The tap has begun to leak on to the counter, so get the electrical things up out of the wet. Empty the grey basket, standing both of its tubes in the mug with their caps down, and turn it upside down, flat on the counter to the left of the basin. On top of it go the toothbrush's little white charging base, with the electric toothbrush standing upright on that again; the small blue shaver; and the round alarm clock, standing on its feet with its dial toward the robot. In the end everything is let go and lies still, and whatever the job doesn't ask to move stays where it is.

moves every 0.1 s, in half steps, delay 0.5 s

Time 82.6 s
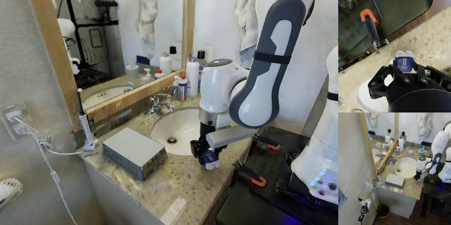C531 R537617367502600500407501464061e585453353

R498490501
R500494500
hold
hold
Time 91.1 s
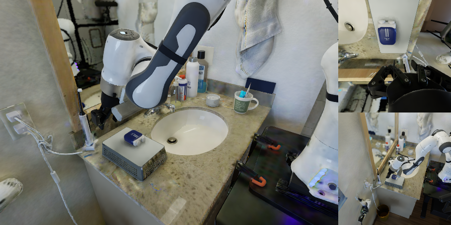C531 R444593389463589524441497419060e559471350

R452500503513498513500
R455502501513498513500
R457502500512498511500
R457502500512498511500
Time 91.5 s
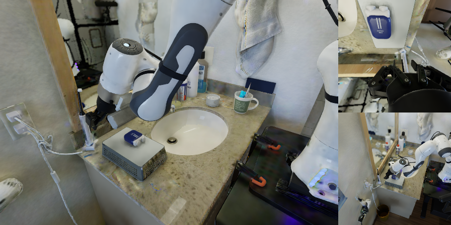C531 R437592389453583531441497419060e554476343

R457502497511498510500
R462502496510498508500
R469502496506498506500
R473502496506498506500
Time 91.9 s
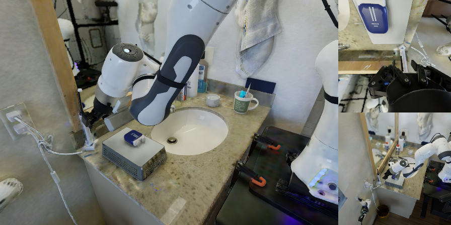C531 R434592390449579534441497419060e553478339

R476502496505498504500
R478502495
R480502494
R481502493
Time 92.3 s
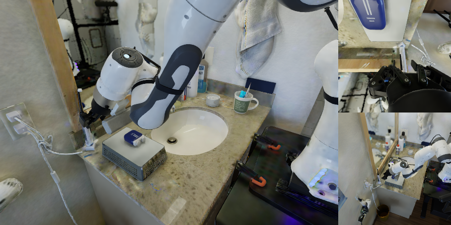C531 R431592390447576536441497419060e551481336

R488504496
R493502500
hold
hold
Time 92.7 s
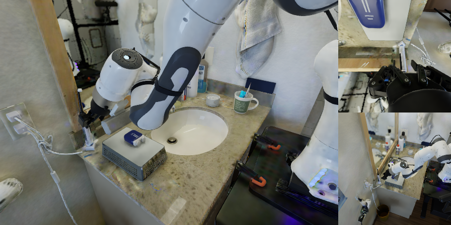C531 R430591390446575537442498419060e550482335

hold
hold
hold
hold
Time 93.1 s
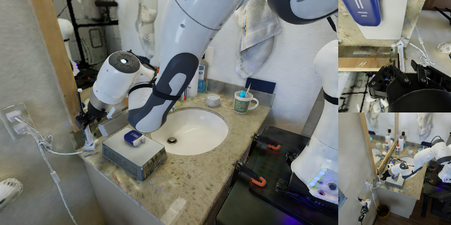C531 R428592389445574538442498419060e549484334

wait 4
R485506510
R468512524
R454516532
R447522539
R450526537
R455528530504498495500
R464526519504498495500
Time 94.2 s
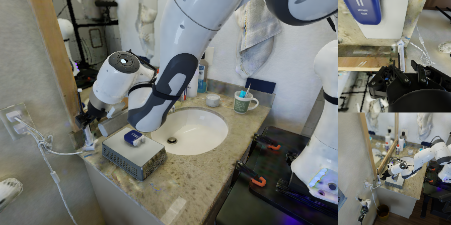C531 R427592390444574537442497419060e548485336

R472522511504498495500
R482520505503496493500
R488518503501498494500
R492516503501498494500
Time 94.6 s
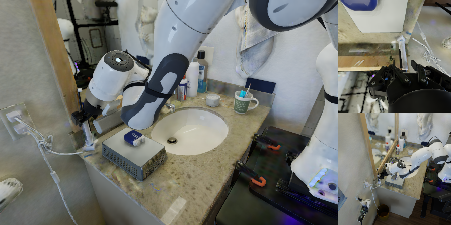C531 R421593396444574537441496419060e546488340

R495514503503498493500
R496516501503498493500
R497516499503498493500
R497514499502498496460
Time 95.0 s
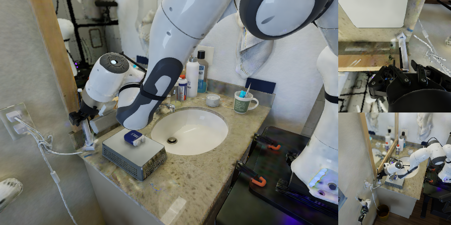C531 R419594397444574537441496419060e544490342

R497510502501498497460
R498506501499500498460
R499502503500500500460
R500498500498500501462
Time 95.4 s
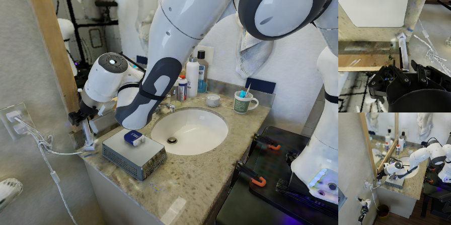C531 R418594397444574538441497419060e544491343

R502498499498500501470
R502498499500500500470
R501498497500500500470
hold
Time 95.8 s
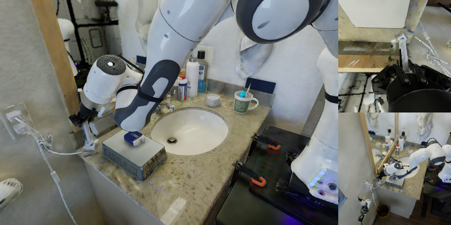C531 R418596397445575538442499418030e544492343

hold
hold
hold
R504476495
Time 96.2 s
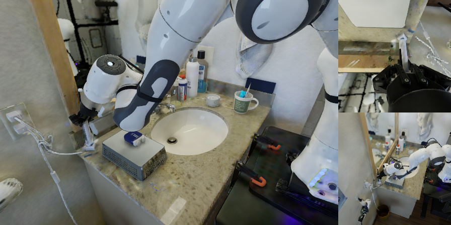C531 R418596397445575538442498418030e544492343

R507454493
R507454493
R509460496
R515474497
R516484499
R518490498
R518492498
R518492498
R514492500
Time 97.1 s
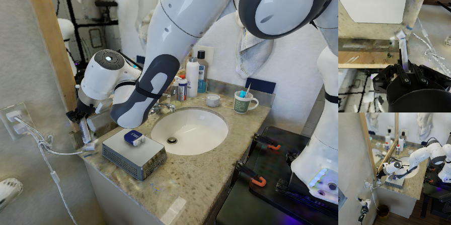C531 R417592397444574537443498418030e544490343

R510492501
R506496501
hold
hold
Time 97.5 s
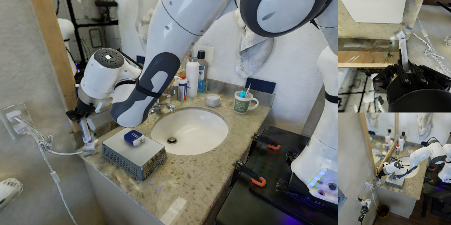C531 R417591396445574537442498418030e545489343

hold
R497500502
R497500502
R497500502
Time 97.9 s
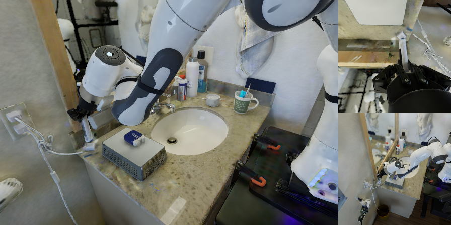C531 R419590396445575537442498418030e546488342

R496500501
R496500501
R496500501
R496500501
R515502523
R536504544
R556508564
R553506556
R559502557
R562498555
R568496556
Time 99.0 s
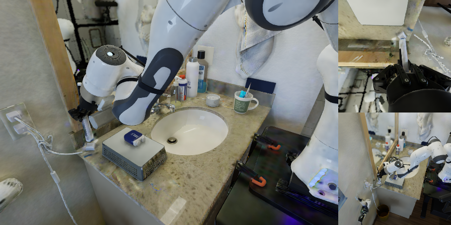C531 R420590398446575538442499419030e546487343

R558496541
R557500539495496503490
R553504534495496503490
R551506531495496503490
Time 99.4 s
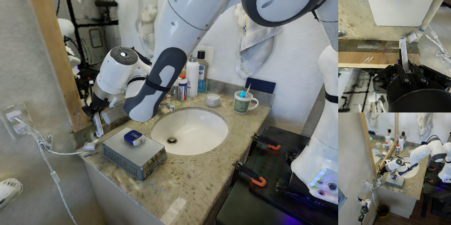C531 R428592409446575540441500419030e547486347

R546504527497496502490
R532510513497496502490
R519516500497494502490
R508520490497494502490
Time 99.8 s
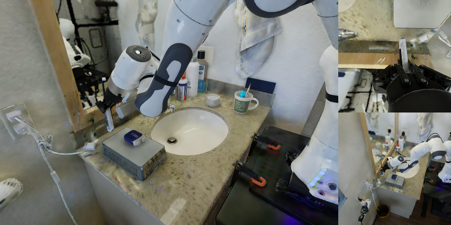C531 R436593418447575540440500420030e549484351

R503520491498494504490
R500520493498494504490
R499524498498496504490
R497526499498496504490
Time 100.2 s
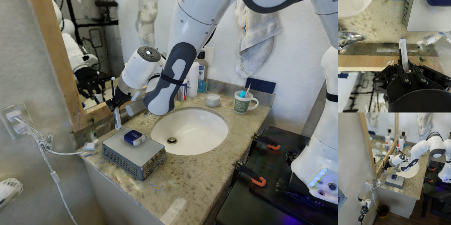C531 R442596423447575540440500420030e549483355

R497526502498496504490
R496522501499496506490
R494514502499496506490
R491510501499496506490
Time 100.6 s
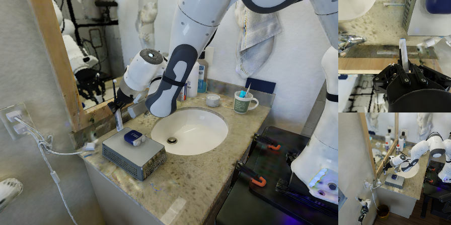C531 R443598422447575539440500420030e549483355

R491506501
R491504501
R490504499
R493506500
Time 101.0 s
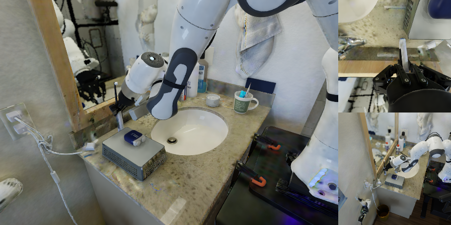C531 R444600422447575539441500420030e549484356

R494506502
R494504502
R494502502
R494502499
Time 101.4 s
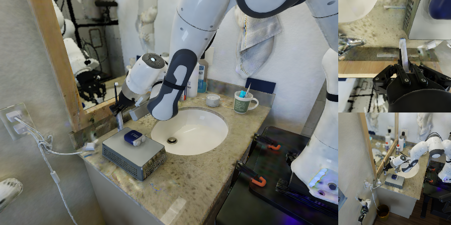C531 R444601422446575538441498419030e548485356

R497502499
hold
hold
hold
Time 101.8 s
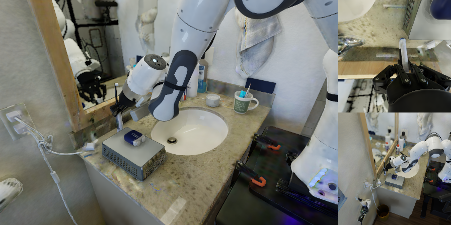C531 R443601423445574537442498419030e548486357

hold
R502502499499502498517
R502502499499502498517
R502502499499502498517
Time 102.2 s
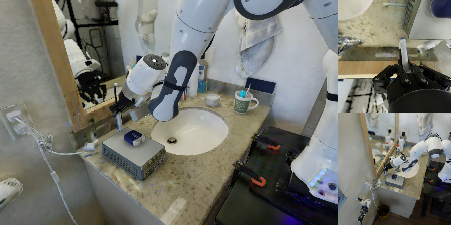C531 R443601423444574537442498418030e548486358

R502502499499502498510
hold
hold
hold
hold
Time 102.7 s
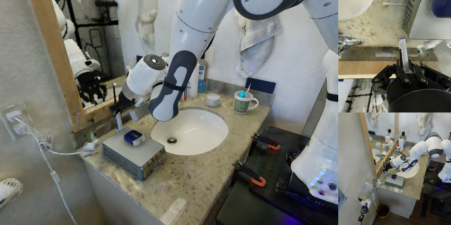C531 R443601423444574537442498418045e548486358

hold
hold
hold
hold
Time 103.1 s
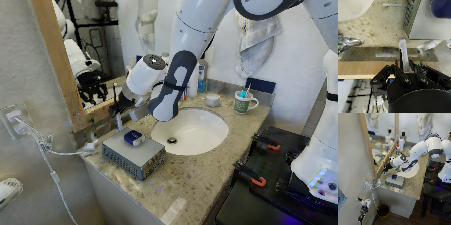C531 R443601423445575537442498419047e548486357

R523492480500500500522
R545486463500500500522
R555482445499498498518
R559476430498498497510
R529478424495498492500
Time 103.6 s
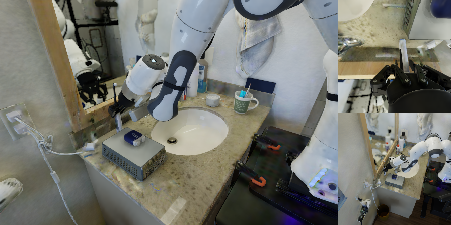C531 R443601423445575537442498419047e548486357

R499482425490498488500
R480488432489498483500
R461490437486498483500
R446494442488496482500
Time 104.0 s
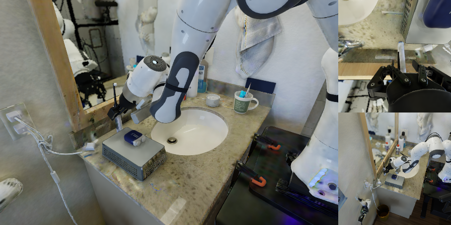C531 R446602417446576537443499418068e549484354

R435498447488494482500
R447498463491492487500
R442510466491492487500
R438524467490492485500
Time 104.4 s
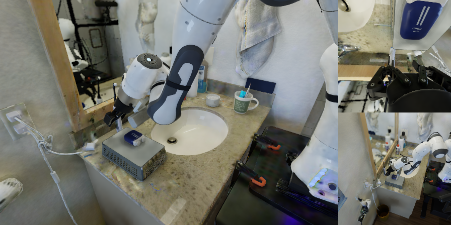C531 R443602404452581532444500417068e551481351

R432536465490492485500
R443534475492494491500
R451544491492494495500
R463552505494496499500
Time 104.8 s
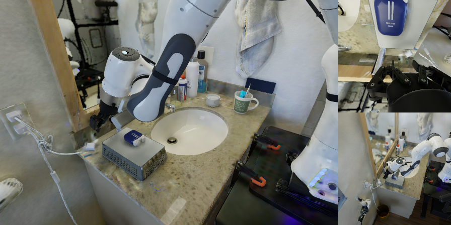C531 R435601396459587527446501416068e550481352

R470554512496496498500
R474550512
R477542508
R479534504496496501500
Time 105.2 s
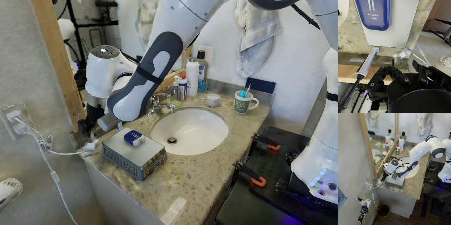C531 R429603391464590524447502415068e548485353

R481530503496496501500
R483528504496496501500
R485528503496496501500
R485528503496496501500
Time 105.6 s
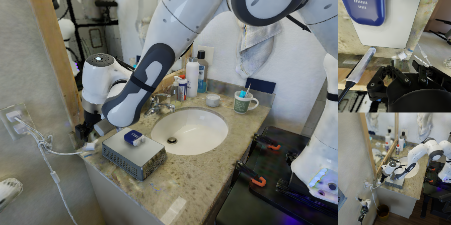C531 R425610392465590524448502415068e544492355

R488522500496496501500
R491518501496496501500
R493512500496496501500
R494510499496496501500
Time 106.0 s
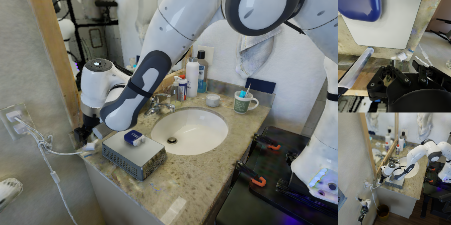C531 R423613393464590524448502415068e543495355

R496510498494496499500
R497510499494496499500
R497508499
R498506501
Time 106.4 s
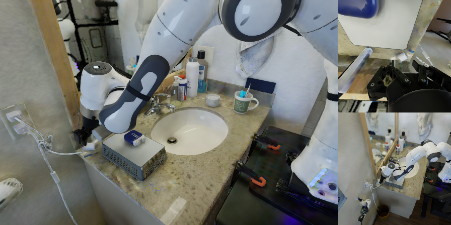C531 R422614393464590524448502415068e542497356

hold
hold
hold
hold
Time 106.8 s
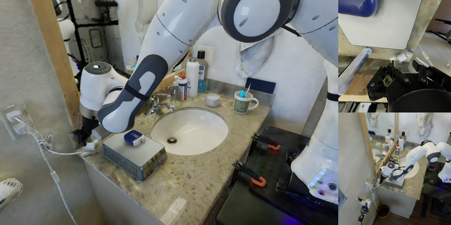C531 R422615393464591522449500414068e542498356

hold
hold
hold
R493518504500502500500
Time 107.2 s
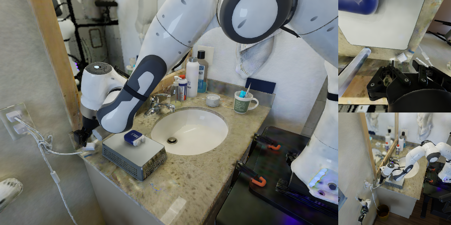C531 R422616393464591521449500414068e541499357

R485534510
R480546513500504500500
R477552515
R475546514501504502500
R475538514
R479526511
R482516509
R488508508
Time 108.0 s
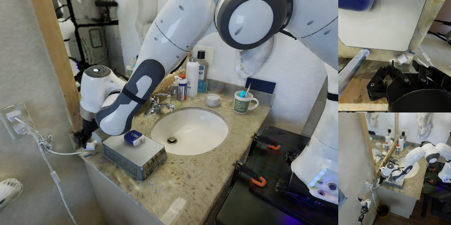C531 R421619394465591521449500414068e540502357

R492502505
R495500503
R496500505
R498500504
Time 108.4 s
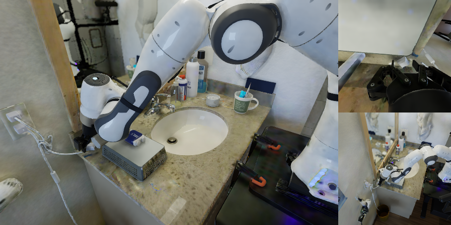C531 R418625395465591521448500414068e538509358

R499502503
R499502503503504501460
R499502503502504499460
R499500503500504500460
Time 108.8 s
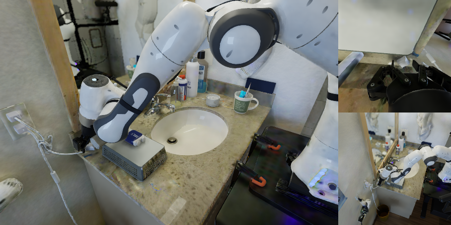C531 R418625395465591521448500414068e538510358

R499498498500502500460
R501498497501502502460
R501498497500500500460
R501498497500500500460
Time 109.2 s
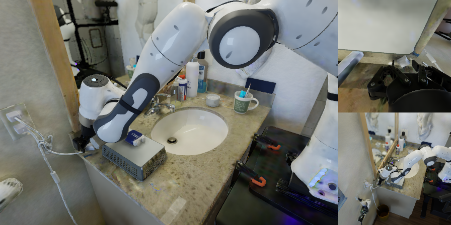C531 R417626396465591522448500415056e538510358

R502498499500500500460
hold
hold
hold
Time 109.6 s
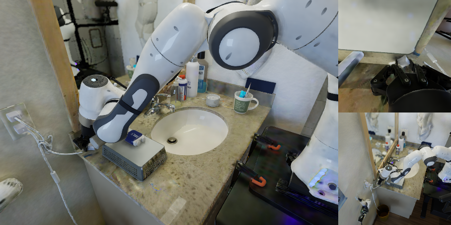C531 R417626396465591522447500415044e538511358

hold
R507474496
R511450491
R516426487
R525410484
R531428485
R533454488
R532478491
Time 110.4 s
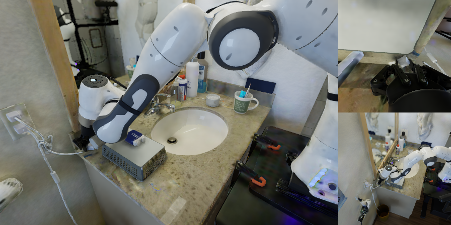C531 R417625396464591522447500415044e538509357

R530494495
R526498495
R523496495
R516492495
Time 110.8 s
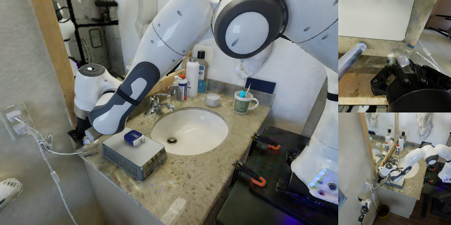C531 R416615395463590523447500415044e539504356

R511490495
R505492497
R502496499
hold
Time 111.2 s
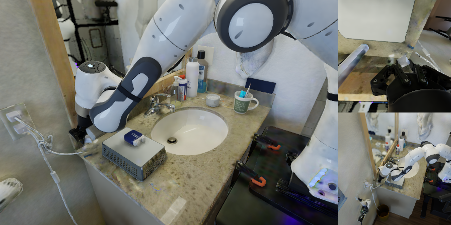C531 R418614394464591523447500415044e540501356

R497504502
R496504501
R494502502
R494502502
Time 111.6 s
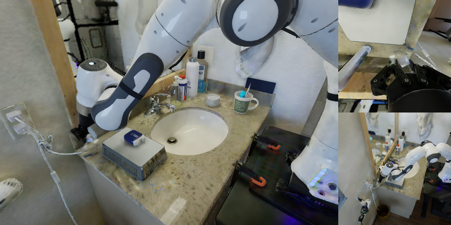C531 R420613394465591522446500416044e541499355

R494502502
R494502502
R494502502
R494502502
R507466493
R521428484
R552426481
R586434478
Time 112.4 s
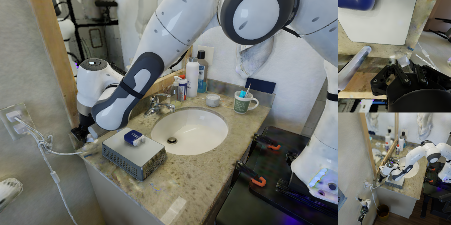C531 R420613394465591522447500415044e541498355

R597456480
R612478482
R613490483
R607494485
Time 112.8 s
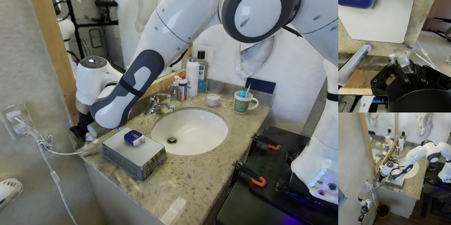C531 R420608393464591522447500415044e543495355

R593494485
R569502486
R550508489
R537512490
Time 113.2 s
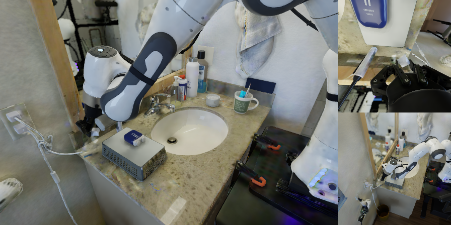C531 R429604391464591522447500415044e547486352

R526514492
R520512494
R514510496
R512510497
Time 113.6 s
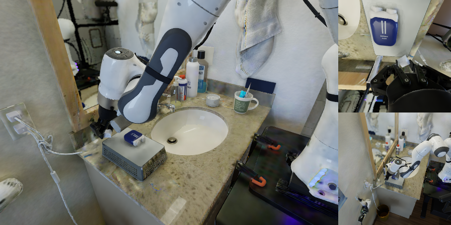C531 R440605390465591522447500415044e551480351

R511512498
R508512497
R504510499
R502506499
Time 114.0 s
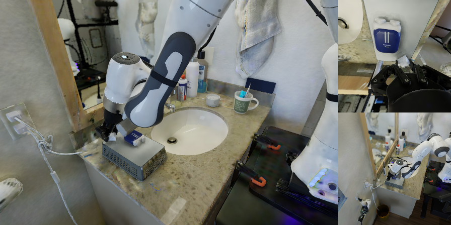C531 R444608389465591522447500415044e551479351

R499504498
hold
hold
hold
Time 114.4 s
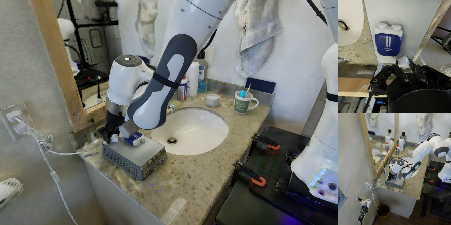C531 R446610389465591521447500415044e551480351

hold
hold
hold
hold
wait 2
